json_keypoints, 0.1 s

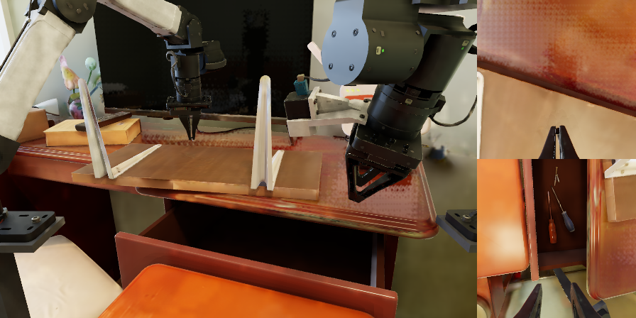R -46 -141 302, 33 19 -92, 90 -36 25, 31. L 369 139 266, 13 2 -99, 14 -99 -1, 6. Camera -436 -8 464, 95 4 -31, 3 -100 -2
{"right": {"points": [-85.9, -164.4, 412.3, -68.8, -131.8, 295.3, -23.2, -150.2, 307.8]}, "left": {"points": [353.7, 135.7, 384.9, 371.1, 125.9, 265.9, 367.7, 151.3, 266.1]}}

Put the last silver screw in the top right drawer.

{"right": {"points": [-85.8, -164.4, 412.3, -68.2, -131.9, 295.5, -23.4, -150.0, 307.8]}, "left": {"points": [291.8, 145.8, 447.4, 308.7, 122.0, 330.6, 314.0, 141.3, 329.2]}}
